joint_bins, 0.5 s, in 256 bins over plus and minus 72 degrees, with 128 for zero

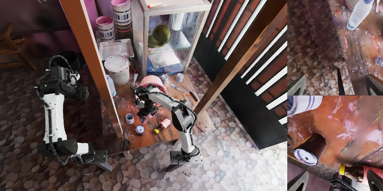R joints 42 117 99 -83 -13 -4, 231 -53 95, -30 3 -95, 66 -72 -23, 94. L joints 12 78 99 -83 7 12, 281 348 304, 48 -3 -88, -3 -100 1, 94. Camera -172 -15 973, 56 -1 -83, 1 -100 2

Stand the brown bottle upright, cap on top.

129 121 121 128 139 94 255 128 128 128 128 128 128 254
